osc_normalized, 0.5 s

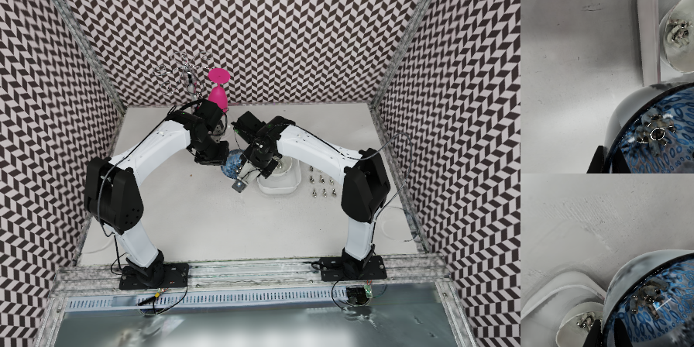R 281 -2 158, 16 23 -96, 56 78 28, 13. L 320 95 157, 13 -30 -94, -16 -95 28, 8. Camera -184 -2 891, 53 -3 -85, -4 -100 1

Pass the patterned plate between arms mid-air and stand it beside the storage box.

[-0.006, -0.009, 0.062, 0.009, -0.013, 0.001, 0.35, -0.007, 0.006, -0.009, 0.000, 0.011, 0.003, 1.00]
